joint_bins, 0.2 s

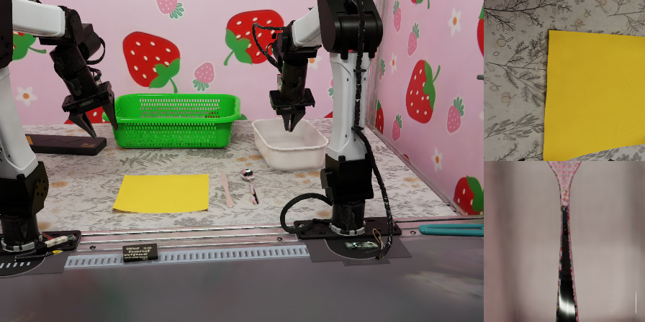R joints 10 95 71 -45 5 6, 374 -256 101, 35 -2 -94, 3 -100 4, 12. L joints -17 78 65 -64 16 -20, 243 182 147, 12 -33 -94, 0 -94 33, 49. Camera -891 -11 514, 92 -9 -37, -10 -100 0

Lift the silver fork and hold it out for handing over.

144 117 123 127 135 127 0 128 128 128 128 128 128 126
